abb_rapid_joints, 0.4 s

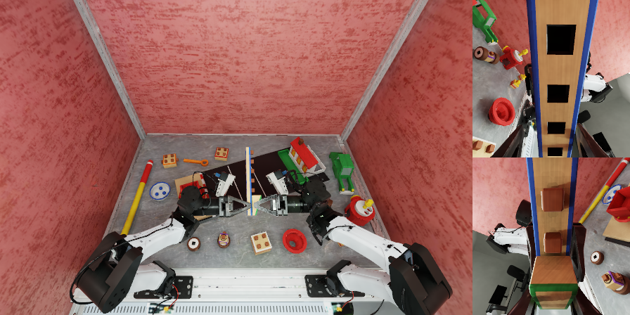R joints 30 69 31 34 -60 58, 198 -19 246, 0 100 -4, 49 -3 -87, 31. L joints -32 74 27 51 57 -66, 199 13 240, 1 -100 4, -46 3 89, 52. Camera -119 58 886, 63 -1 -78, -1 -100 1
T_ROB_R: MoveAbsJ [30.2,69.0,31.3,34.1,-59.9,58.0], vmax, fine, tool0;
T_ROB_R: g_MoveTo 31.0;
T_ROB_L: MoveAbsJ [-31.8,74.0,27.0,51.1,57.0,-65.9], vmax, fine, tool0;
T_ROB_L: g_MoveTo 52.5;

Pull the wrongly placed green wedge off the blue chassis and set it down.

T_ROB_R: MoveAbsJ [30.2,69.0,31.5,34.2,-60.0,58.0], vmax, fine, tool0;
T_ROB_R: g_MoveTo 0.0;
T_ROB_L: MoveAbsJ [-32.3,71.6,27.6,47.2,56.0,-63.5], vmax, fine, tool0;
T_ROB_L: g_MoveTo 51.8;
